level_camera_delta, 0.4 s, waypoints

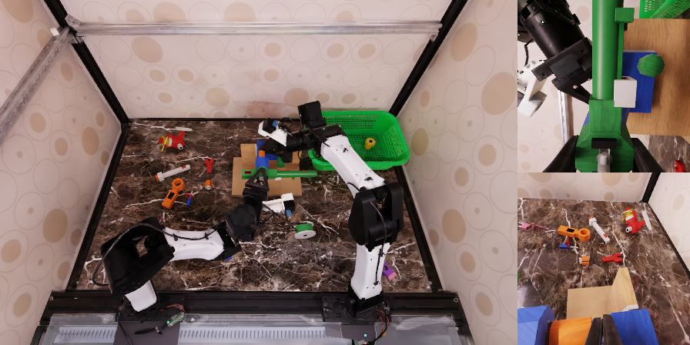R 16 696 525, -86 50 14, 12 -8 99, 0. L 9 704 425, 25 -2 97, 0 100 2, 42. Camera 912, 0 85 53, 100 0 0

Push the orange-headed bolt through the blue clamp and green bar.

R498505493495499499500 L500500500500500500458
